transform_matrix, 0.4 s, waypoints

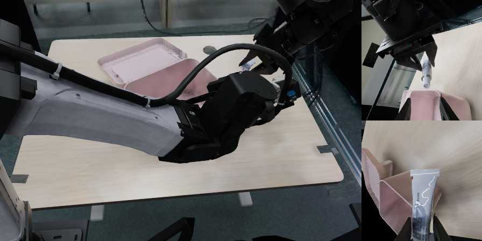R 341 -73 172, 29 43 -85, -49 -70 -52, 26. L 254 -26 199, 87 -41 -27, -44 -41 -80, 36. Camera -119 136 566, 61 -8 -79, -7 -100 4
right matrix: 0.821 -0.491 0.291 0.341 -0.570 -0.697 0.434 -0.073 -0.010 -0.523 -0.852 0.172; gripper: 0.026
left matrix: -0.221 -0.438 0.871 0.254 -0.816 -0.406 -0.411 -0.026 0.533 -0.802 -0.268 0.199; gripper: 0.036

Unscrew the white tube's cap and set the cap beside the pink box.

right matrix: 0.822 -0.482 0.303 0.344 -0.569 -0.691 0.445 -0.072 -0.005 -0.539 -0.843 0.180; gripper: 0.021
left matrix: -0.225 -0.442 0.869 0.272 -0.815 -0.403 -0.416 -0.032 0.534 -0.802 -0.270 0.194
